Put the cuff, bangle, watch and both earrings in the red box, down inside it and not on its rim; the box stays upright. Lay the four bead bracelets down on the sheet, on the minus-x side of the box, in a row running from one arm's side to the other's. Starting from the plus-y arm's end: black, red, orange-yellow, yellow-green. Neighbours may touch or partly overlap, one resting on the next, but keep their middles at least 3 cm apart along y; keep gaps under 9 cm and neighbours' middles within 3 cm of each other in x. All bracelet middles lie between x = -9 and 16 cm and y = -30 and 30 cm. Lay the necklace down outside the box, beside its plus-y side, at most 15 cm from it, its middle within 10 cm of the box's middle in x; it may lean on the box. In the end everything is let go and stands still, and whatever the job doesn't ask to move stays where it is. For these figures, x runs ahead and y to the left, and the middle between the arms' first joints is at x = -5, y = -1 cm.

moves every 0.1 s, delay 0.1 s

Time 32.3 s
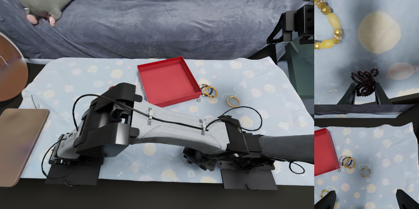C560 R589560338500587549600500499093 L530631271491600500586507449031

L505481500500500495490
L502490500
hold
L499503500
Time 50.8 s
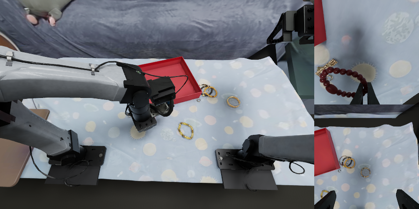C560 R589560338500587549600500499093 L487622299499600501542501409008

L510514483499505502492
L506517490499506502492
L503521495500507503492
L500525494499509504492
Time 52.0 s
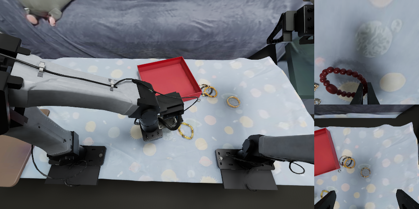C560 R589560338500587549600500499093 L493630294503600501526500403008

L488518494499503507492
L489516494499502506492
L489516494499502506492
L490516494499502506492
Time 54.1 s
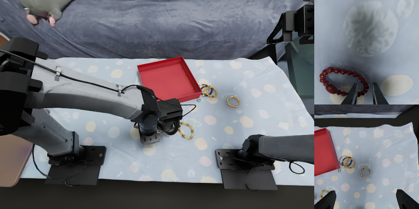C560 R589560338500587549600500499093 L490635292496600499523500403024

L509469504500514498500
L502463515500520496500
L497460526501523494500
L492465537501524493500
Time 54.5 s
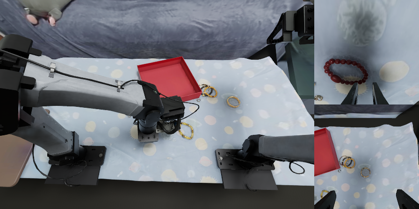C560 R589560338500587549600500499093 L488629293491600498510498401024

L490472543502525492500
L492480535502521494500
L489484534502522495511
L487486535502522496511
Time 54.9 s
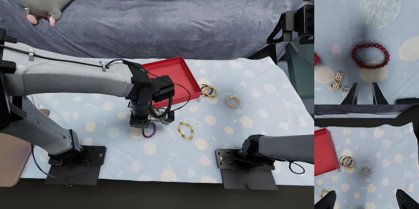C560 R589560338500587549600500499093 L484625304494600497490497401027

L487486534502519495505
L489489530502519496500
L492491527503518496500
L493493524503517496500
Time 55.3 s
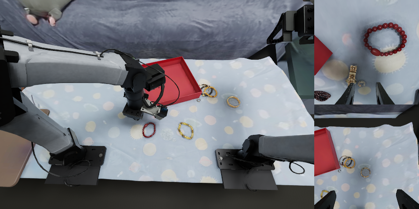C560 R589560338500587549600500499093 L479625312495600497473495404035

L495494522503514496500
L497498517502511497500
L498501511502509498500
L498504507501507499500
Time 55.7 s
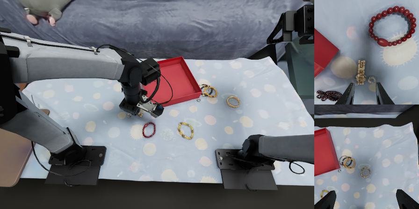C560 R589560338500587549600500499093 L478625317497600498460497408035

L496506505500505500500
L495508504500504500500
L496508505500503500500
L496505504
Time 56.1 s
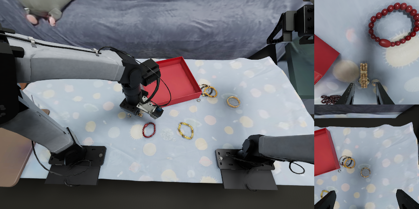C560 R589560338500587549600500499093 L478627318499600499454498411035

L496503504
L496501504
L496500504
L496500504
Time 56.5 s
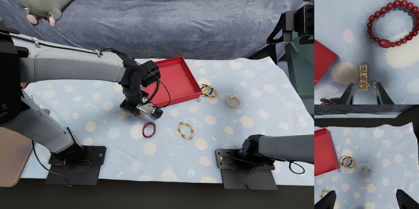C560 R589560338500587549600500499093 L478629317498600499452498412035

L496500504
L497500503
L499500502
L499499501
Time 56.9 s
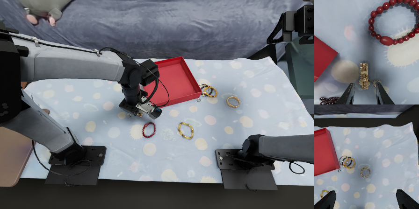C560 R589560338500587549600500499093 L477629318498600499453498412035

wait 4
L501505499
L501509497
L501512496500499501500
L501509496
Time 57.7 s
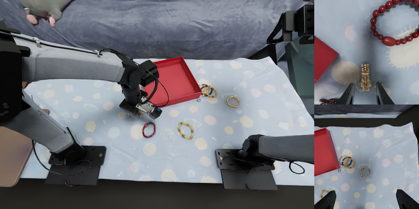C560 R589560338500587549600500499093 L477630319499600499453499412035

L501508497
L501508498
L501510497
L501508497
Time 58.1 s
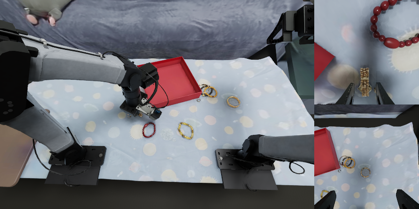C560 R589560338500587549600500499093 L477633319498600499454499411035

L501506497
L502506498
L502505498
L501504498
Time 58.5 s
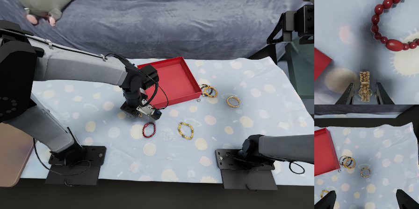C560 R589560338500587549600500499093 L477634319498600499454498411035

L501502497
L502501498
L502501498
L501501498
L501501498
L501501498
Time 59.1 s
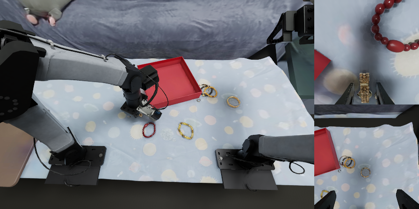C560 R589560338500587549600500499093 L477635319498600499454498411035

L501501498
L501501498
L501501498
L501501498
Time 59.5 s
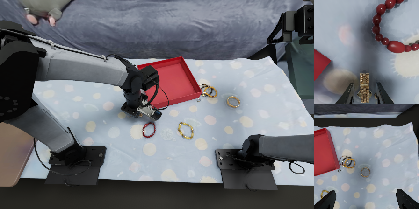C560 R589560338500587549600500499093 L477635319497600500455499411035

L501501498
L501501498499500499465
L501501498499500499465
L499501497498500500489
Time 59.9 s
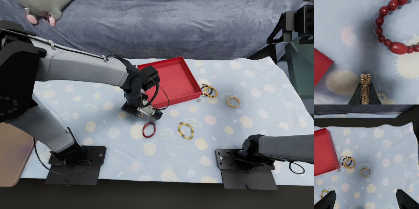C560 R589560338500587549600500499093 L478635319498600501455500411012

L499501497498500500489
L499501497498500500489
L502496499
L505492502
L505476503
L506460506
L509446510505500496490
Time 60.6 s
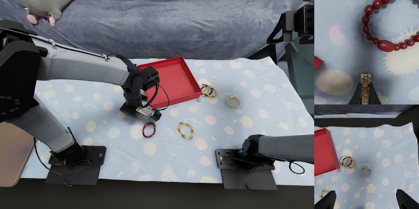C560 R589560338500587549600500499093 L476633316494600494455492411011

L510437513508500493490
L511448513509500492490
L512465514509500492490
L509479512507500494490
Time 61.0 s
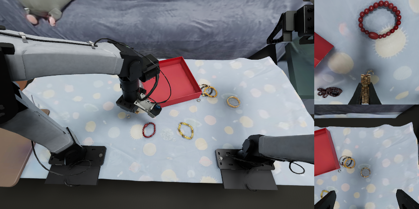C560 R589560338500587549600500499093 L476621316494600494455492411011

L507482511506500496490
L507482511506500496490
L507482511506500496490
L506485510506500496490
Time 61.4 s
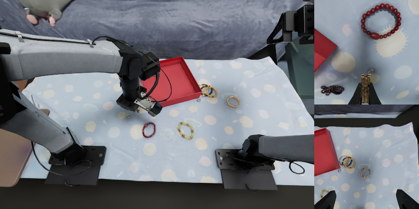C560 R589560338500587549600500499093 L477620317495600495455493411011

L503489507505500497490
L500494505503500499490
L500498503
L499500502
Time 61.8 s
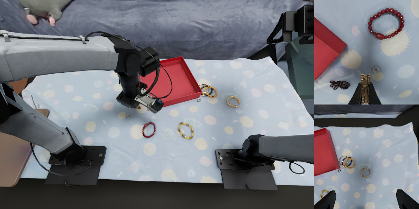C560 R589560338500587549600500499093 L478617318499600499455498411012

hold
hold
hold
L501493501500496500490
L503486502500493500490
